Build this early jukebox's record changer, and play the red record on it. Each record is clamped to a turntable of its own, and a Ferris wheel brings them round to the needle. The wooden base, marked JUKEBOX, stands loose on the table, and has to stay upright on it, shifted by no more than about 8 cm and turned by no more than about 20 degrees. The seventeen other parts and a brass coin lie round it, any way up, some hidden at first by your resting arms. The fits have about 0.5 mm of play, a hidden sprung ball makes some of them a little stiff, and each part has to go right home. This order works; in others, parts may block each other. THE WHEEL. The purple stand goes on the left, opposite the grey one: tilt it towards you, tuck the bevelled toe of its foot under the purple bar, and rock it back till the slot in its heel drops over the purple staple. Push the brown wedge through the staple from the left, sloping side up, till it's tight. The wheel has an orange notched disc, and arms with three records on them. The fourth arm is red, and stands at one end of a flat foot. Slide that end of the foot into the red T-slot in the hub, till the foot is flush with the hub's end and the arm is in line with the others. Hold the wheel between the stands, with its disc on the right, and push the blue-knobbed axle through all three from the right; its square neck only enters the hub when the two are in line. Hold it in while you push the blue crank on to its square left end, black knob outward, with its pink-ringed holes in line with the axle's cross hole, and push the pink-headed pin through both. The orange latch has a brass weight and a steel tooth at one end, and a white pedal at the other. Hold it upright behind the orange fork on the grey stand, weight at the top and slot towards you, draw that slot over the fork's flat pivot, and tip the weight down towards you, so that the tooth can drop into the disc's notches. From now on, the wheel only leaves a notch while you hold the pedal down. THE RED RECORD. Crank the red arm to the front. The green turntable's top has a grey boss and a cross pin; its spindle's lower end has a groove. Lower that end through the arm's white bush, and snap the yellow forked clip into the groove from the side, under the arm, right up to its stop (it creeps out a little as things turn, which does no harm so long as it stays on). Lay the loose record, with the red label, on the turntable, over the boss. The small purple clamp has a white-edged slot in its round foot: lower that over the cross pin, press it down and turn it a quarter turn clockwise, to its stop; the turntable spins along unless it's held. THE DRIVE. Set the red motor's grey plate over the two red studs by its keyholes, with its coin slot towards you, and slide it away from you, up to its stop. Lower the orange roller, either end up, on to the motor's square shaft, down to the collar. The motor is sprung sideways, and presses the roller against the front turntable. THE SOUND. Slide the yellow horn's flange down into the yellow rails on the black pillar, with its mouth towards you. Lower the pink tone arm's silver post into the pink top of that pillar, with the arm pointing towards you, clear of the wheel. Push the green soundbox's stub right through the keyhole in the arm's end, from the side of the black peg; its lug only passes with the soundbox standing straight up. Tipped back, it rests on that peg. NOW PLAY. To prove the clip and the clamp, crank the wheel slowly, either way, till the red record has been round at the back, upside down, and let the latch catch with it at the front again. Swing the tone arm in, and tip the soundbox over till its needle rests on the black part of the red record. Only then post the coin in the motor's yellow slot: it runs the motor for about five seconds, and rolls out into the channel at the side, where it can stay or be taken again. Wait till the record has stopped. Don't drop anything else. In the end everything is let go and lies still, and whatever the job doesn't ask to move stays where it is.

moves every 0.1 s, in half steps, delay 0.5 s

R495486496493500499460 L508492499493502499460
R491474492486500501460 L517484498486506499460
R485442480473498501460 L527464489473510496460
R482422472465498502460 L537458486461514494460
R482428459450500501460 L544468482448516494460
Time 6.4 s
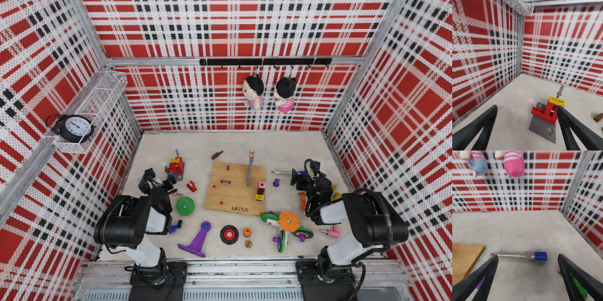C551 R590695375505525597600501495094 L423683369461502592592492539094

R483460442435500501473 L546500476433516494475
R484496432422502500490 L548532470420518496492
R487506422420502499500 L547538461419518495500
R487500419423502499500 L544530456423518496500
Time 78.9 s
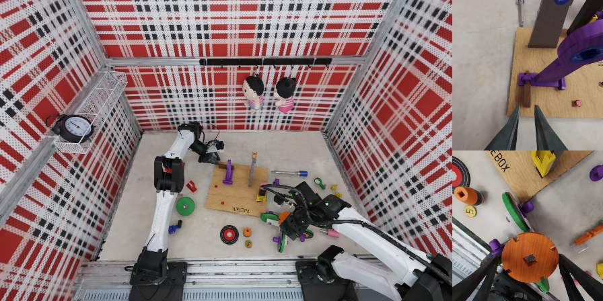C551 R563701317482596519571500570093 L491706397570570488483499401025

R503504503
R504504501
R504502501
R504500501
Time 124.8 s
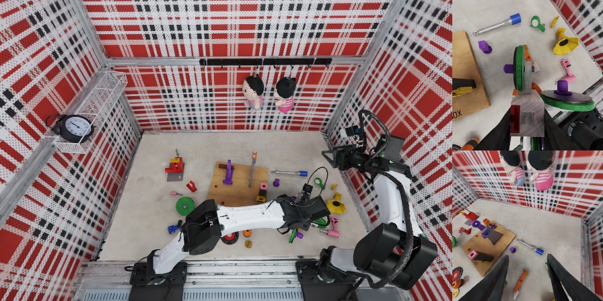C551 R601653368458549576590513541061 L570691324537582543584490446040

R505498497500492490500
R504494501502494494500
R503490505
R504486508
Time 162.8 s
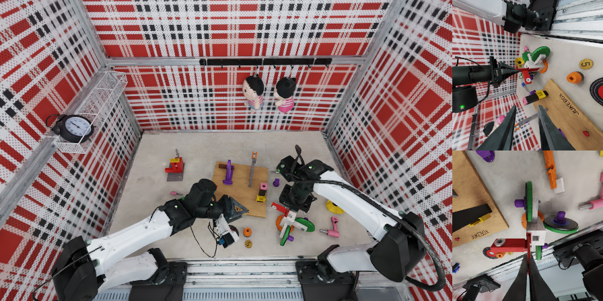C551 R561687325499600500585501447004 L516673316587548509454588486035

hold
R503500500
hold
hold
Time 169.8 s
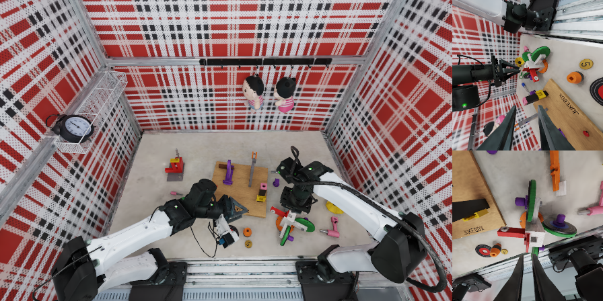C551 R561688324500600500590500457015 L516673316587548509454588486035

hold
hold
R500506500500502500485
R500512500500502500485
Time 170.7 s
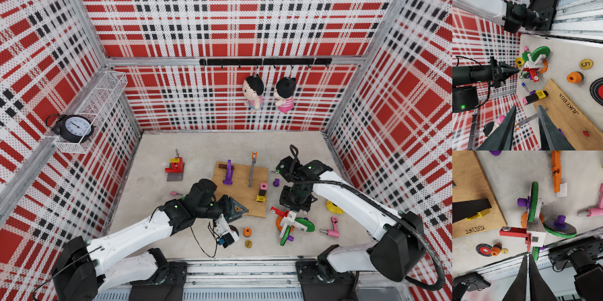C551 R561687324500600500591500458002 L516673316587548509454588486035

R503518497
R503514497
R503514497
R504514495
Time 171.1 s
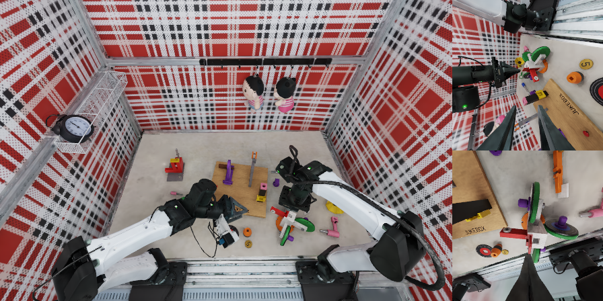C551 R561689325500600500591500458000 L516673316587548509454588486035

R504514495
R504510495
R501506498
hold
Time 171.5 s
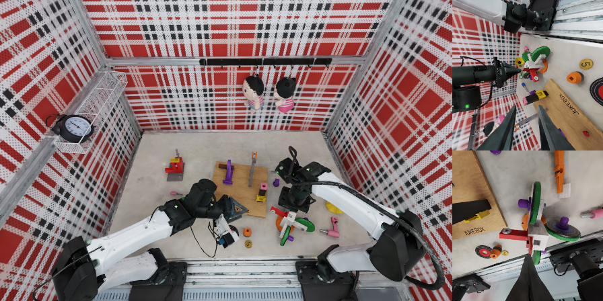C551 R561690325499600500591501458000 L516673316587548509454588486035

hold
hold
R503504500
R503510500
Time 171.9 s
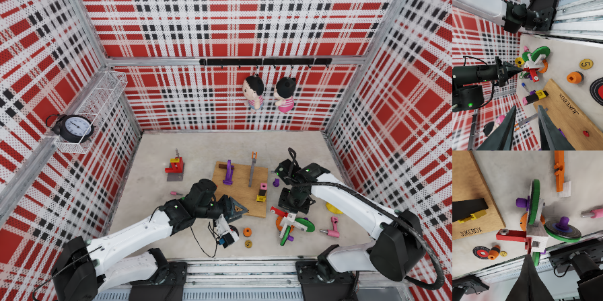C551 R561691324500600499591500458000 L516673316587548509454588486035

R503518497497500500500
R504524495496500499500
R504530493
R505532491494498498500
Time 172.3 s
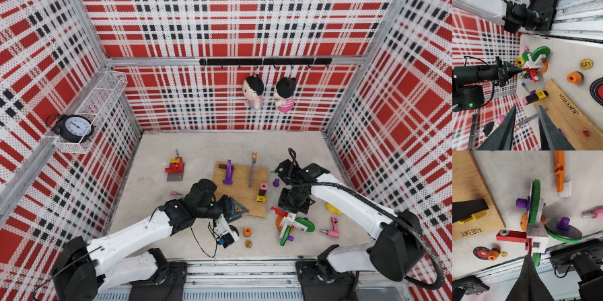C551 R561692324500600500591500458000 L516673316587548509454588486035

R504530493493498496500
R502526494494500498500
R503522497496500499500
R504522495
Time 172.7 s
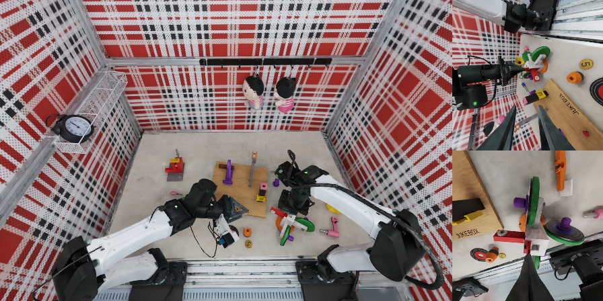C551 R562694323501600499591499458000 L516673316587548509454588486035

R505528491494498498500
R506534489493498496500
R506536489491500495500
R506536489491500495500
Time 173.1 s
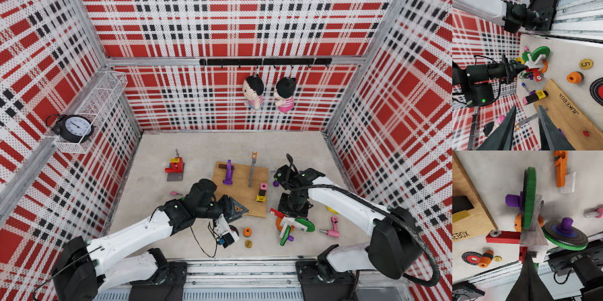C551 R562698322502600496591496458000 L516673316587548509454588486035

R506536489491500495500
R506536489491498495500
R507536488491498495500
R507536488491500495500
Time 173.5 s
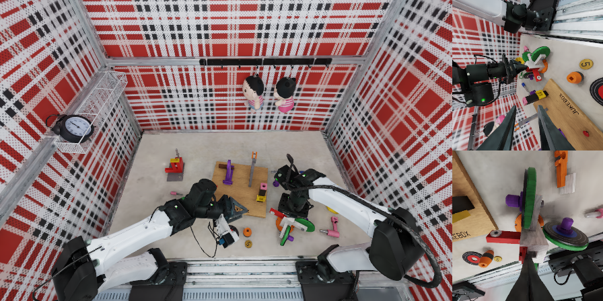C551 R562698322502600496591497458000 L516673316587548509454588486035

R506536489491500495500
R506536489491498495500
R506536489489498494500
R501512496496500499500
R496488505502500501500
R494468511503500503500
R492450516506500505500
R492454516506500505500
R494468511
R500482500
R500484500
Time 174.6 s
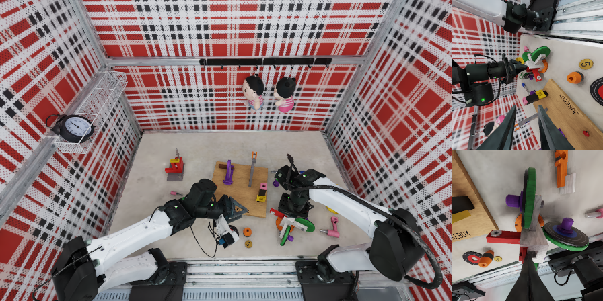C551 R562698322502600497591497458000 L516673316587548509454588486035

R499486502
R497486503
R497486503
R499490502
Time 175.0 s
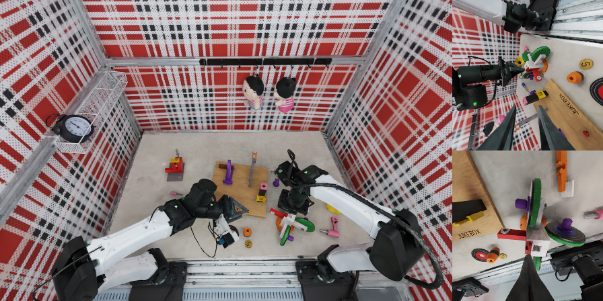C551 R561694324500600499591499458000 L516673316587548509454588486035

R500494500
hold
hold
hold
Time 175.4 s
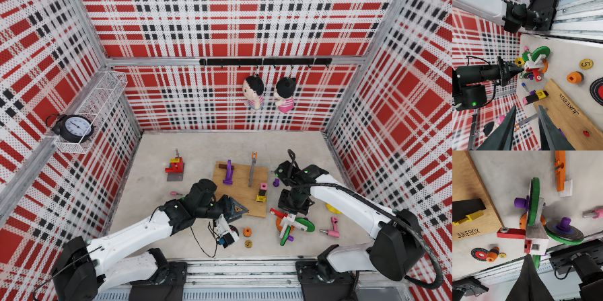C551 R561693324500600499591499458000 L516673316587548509454588486035

hold
hold
R500498503
hold
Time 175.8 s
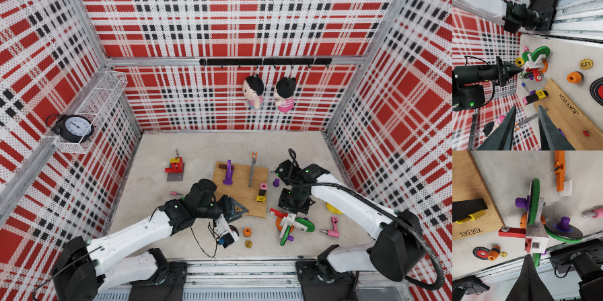C551 R561692324500600499591500457000 L516673316587548509454588486035

hold
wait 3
R500506500
R500512500
R500514500
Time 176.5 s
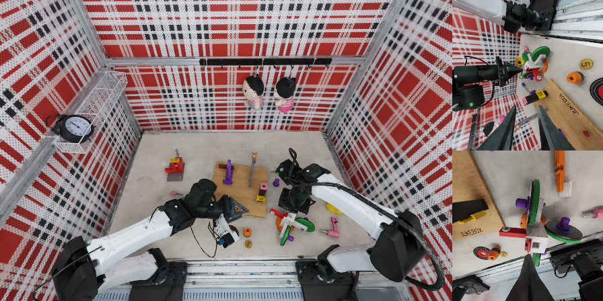C551 R561692324499600500591500458000 L516673316587548509454588486035

R500520500
R501526498
R503530497
R504526495
R503520497
R503516497
R504516495
R504516495
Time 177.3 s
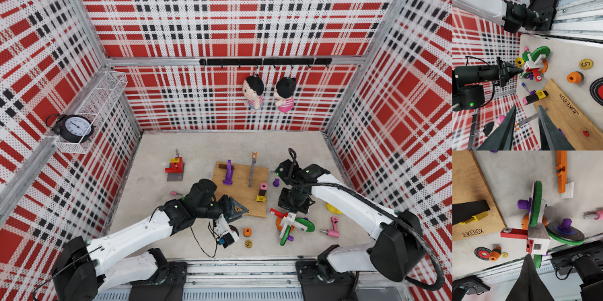C551 R561692325499600500591501458000 L516673316587548509454588486035

R505516494
R502514494
R503510497
R500504500
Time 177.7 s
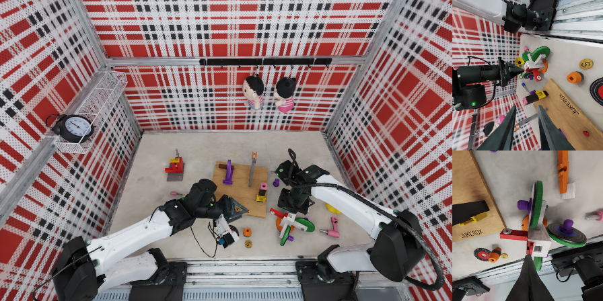C551 R561693325499600501591502458000 L516673316587548509454588486035

hold
hold
R501508498
R500512497
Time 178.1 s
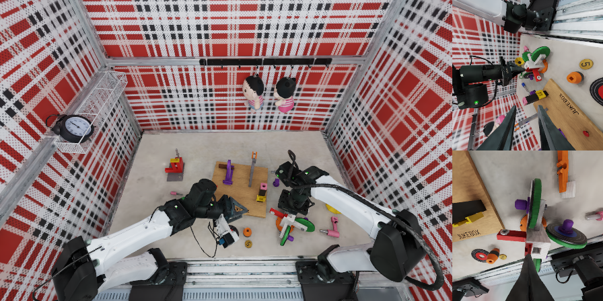C551 R561695324499600500591501458000 L516673316587548509454588486035

R504520493495500496500
R506524489493500496500
R504518493495500496500
R505518491495500496500
R506518489494500495500
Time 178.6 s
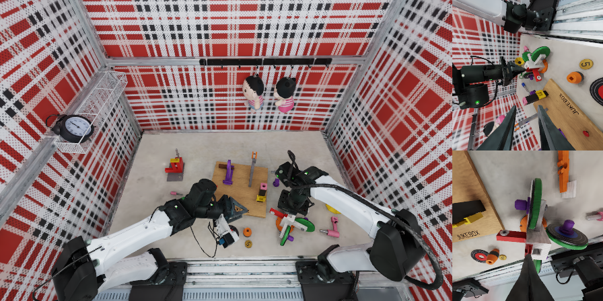C551 R561695324499600500591501458000 L516673316587548509454588486035

R509524486491500495500
R510528482489500494500
R511534480488500493500
R513538477486500491500
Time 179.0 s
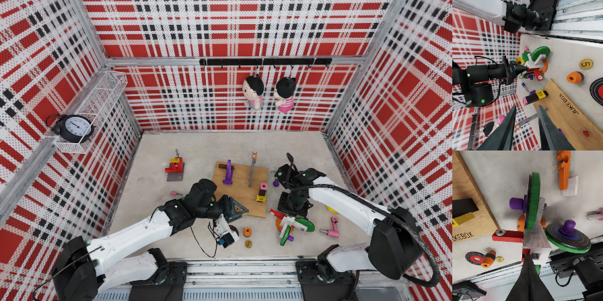C551 R562698323501600497591498458000 L516673316587548509454588486035

R514540473485500490500
R514540473485500490500
R514540473485500490500
R513540475486500491500
R515540476486500491500
R515538476486500491500
R513538477486500491500
R513538477486500491500
R515538476485500490500
R507514488491500495500
R500492500500500500500
R499472502
R495452506504500501500
R494454508
R496466505
R501482498
R503484497
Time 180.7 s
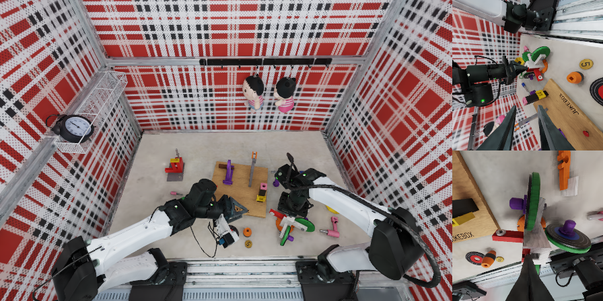C551 R562698323500600498591499458000 L516673316587548509454588486035

R500484500
R499484502
R499486504
R499488504
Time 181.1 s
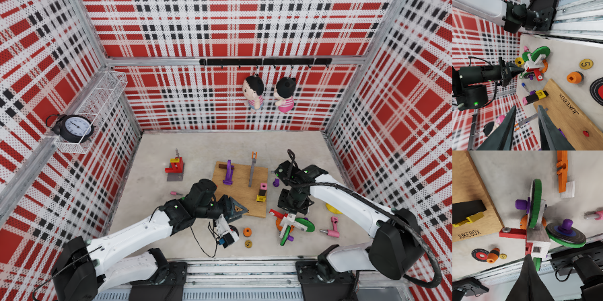C551 R561694324500600499591500458000 L516673316587548509454588486035

R500492503
R502496501
hold
hold
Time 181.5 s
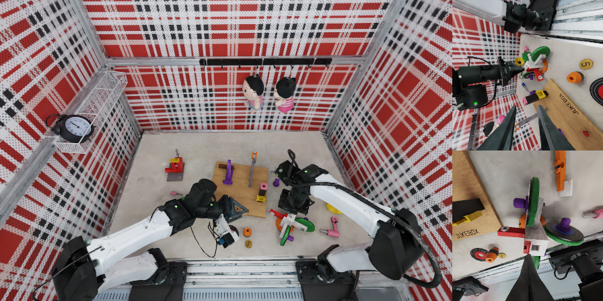C551 R561693324500600498591499458000 L516673316587548509454588486035

hold
R501500514499508502540
R500498528496516505540
R500498554492528509533
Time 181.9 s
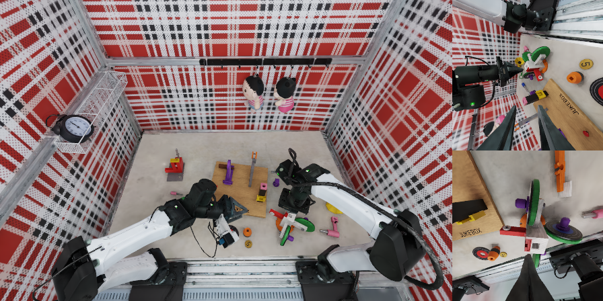C551 R561692324500600499591500458000 L516673316587548509454588486035

R500504570487540513509
R500510578482544516505
R502512579482546519500
R499512551486532514500
R505514548486530517500
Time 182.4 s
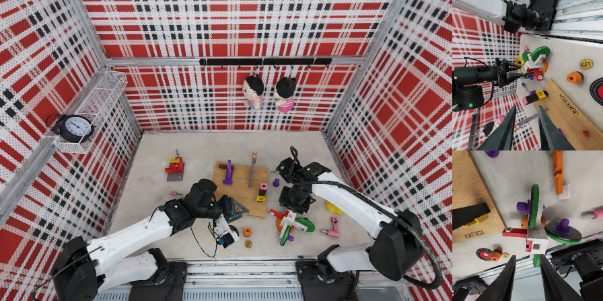C551 R562691327499600500589501454041 L516673316587548509454588486035

R508516553486534517500
R506516549487528515500
R515522554487532515500
R518524554486534517500
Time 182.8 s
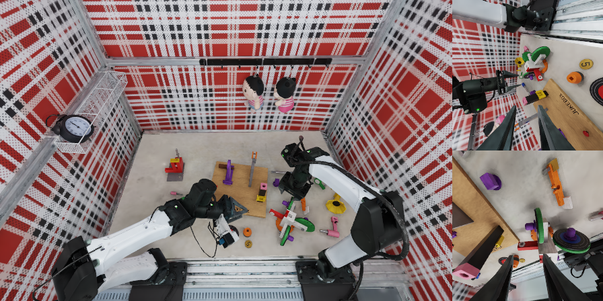C551 R564691341493600497576503435047 L516673316587548509454588486035

R513522550489528517500
R524528553486532517500
R526530553488532518500
R523526550488530518500
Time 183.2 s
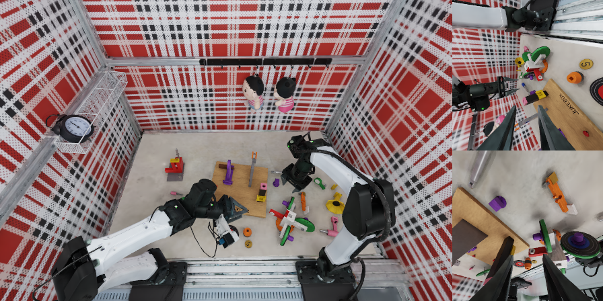C551 R567691350487599495564504423047 L516673316587548509454588486035

R533532551488532518500
R535532552489532520500
R531532547489530520500
R538536545489532520500
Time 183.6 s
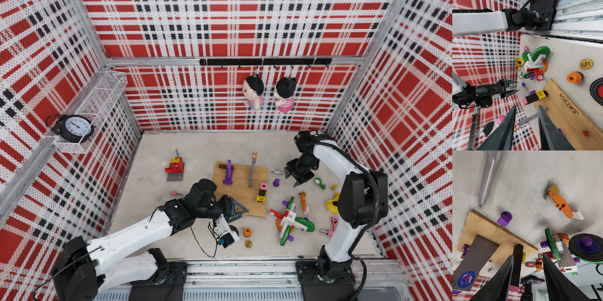C551 R571693359481598494550505414047 L516673316587548509454588486035

R541540544488532521500
R539538540489530520500
R548542539489532520500
R547542534488530521500
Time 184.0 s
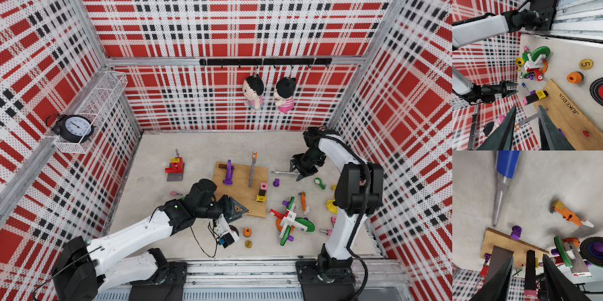C551 R578696369474596496534505406047 L516673316587548509454588486035

R546540535491530521500
R529536521490522518500
R520534511492518516500
R515530510492514516500
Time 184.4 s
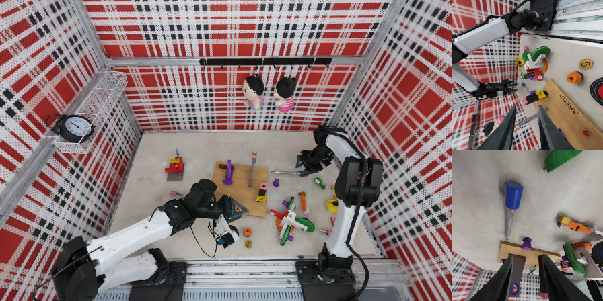C551 R588700377467594499516504401047 L516673316587548509454588486035

R518530512494514516500
R520532511493514515500
R516532506493514515500
R511528506494510513500
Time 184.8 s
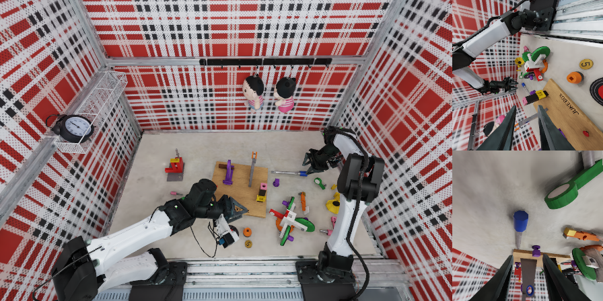C551 R597704382462593502502503400047 L516673316587548509454588486035

R508528506494508513500
R506528508494508513500
R508528506494510513500
R504528501493508512500
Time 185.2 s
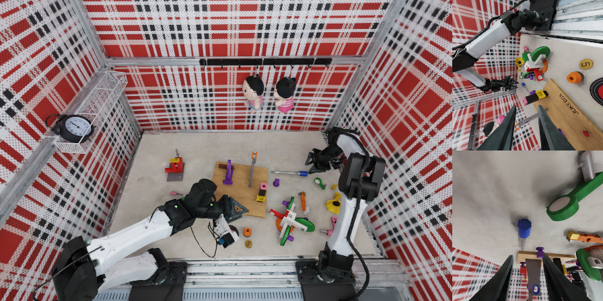C551 R600705384460591504496502400047 L516673316587548509454588486035

R501526498493506512500
R497524497494504511500
R495522496494502511500
R494522495494502511500
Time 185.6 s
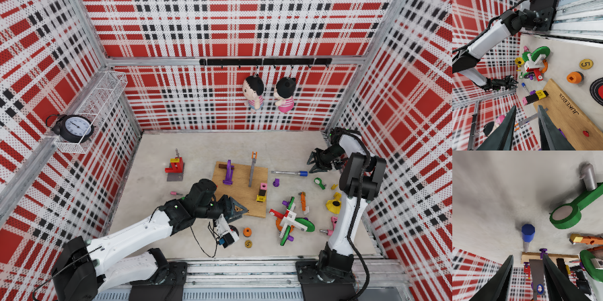C551 R602706386458591505493503400047 L516673316587548509454588486035

R494522495494502511500
R494522495494502511500
R494520495494502508500
R495512496496500505500
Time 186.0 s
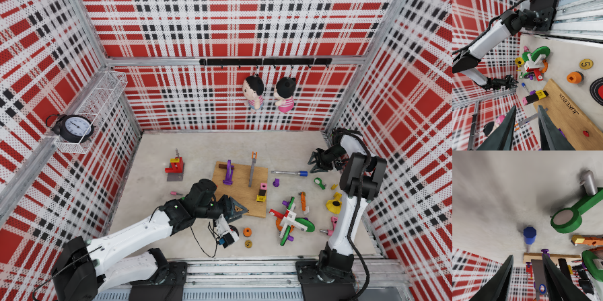C551 R604707387458590506490502400047 L516673316587548509454588486035

R497504497
hold
hold
hold
hold
